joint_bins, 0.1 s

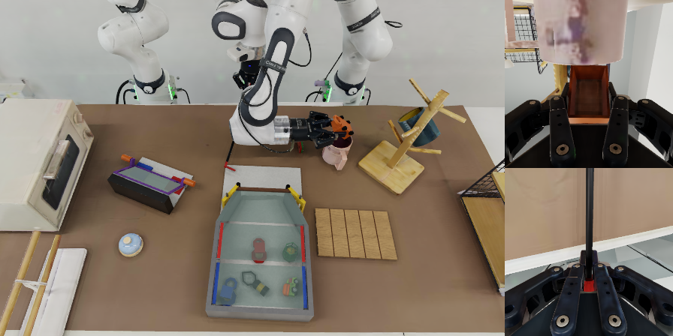R joints 36 -11 40 -149 -6 140 93, 122 -7 40, 14 -7 -99, -20 -98 4, 9. L joints -80 32 30 -113 38 69 34, 378 283 136, -7 100 -3, -100 -6 1, 43. Camera 1060 -9 886, -58 1 -82, 1 100 1

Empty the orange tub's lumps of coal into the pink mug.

128 128 128 128 128 128 128 0 128 128 128 128 128 128 128 8
